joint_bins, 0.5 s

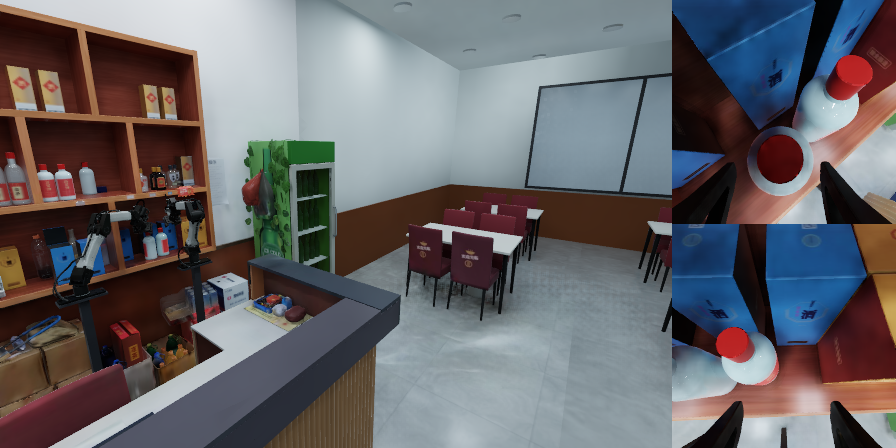R joints -2 65 59 -37 0 0, 335 -325 229, 73 -4 -69, -5 -100 0, 63. L joints -56 127 121 -36 -13 -13, 370 -172 201, 58 -47 -66, -61 -79 2, 63. Camera -2008 660 786, 61 -76 -24, -78 -62 0

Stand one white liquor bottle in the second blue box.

128 128 128 128 128 128 167 130 145 155 116 129 129 168
